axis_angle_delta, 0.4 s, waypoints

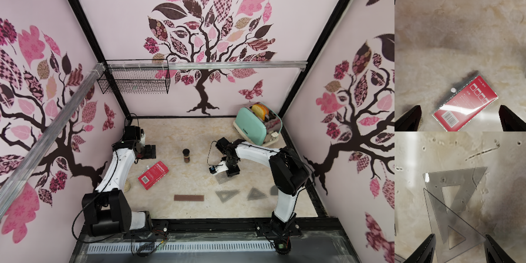R 275 -115 44, 0 0 -100, 96 27 0, 57. L 327 337 165, 45 4 -89, 8 -100 0, 92. Camera -129 64 881, 64 -1 -76, -2 -100 -1

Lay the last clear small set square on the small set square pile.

right position: -7.4 -9.9 1.0; rotation: -0.05 0.05 -1.00 5.3; gripper: 5.3
left position: 0.0 0.0 0.0; gripper: 9.2
